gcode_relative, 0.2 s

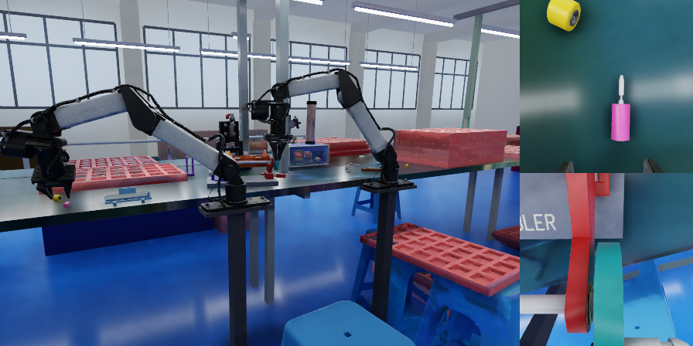R 195 65 120, 0 2 -100, -29 -96 -2, 10. L 235 784 46, 51 -4 -86, -9 -100 -1, 40. Camera -882 649 288, 89 -42 -18, -43 -90 0

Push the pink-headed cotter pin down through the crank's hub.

T1 G91 G1 X0.0 Y0.0 Z0.0 A0.0 B0.0 C0.0 S0.0
T2 G91 G1 X3.0 Y-0.7 Z-4.5 A0.0 B0.0 C0.0 S41.4
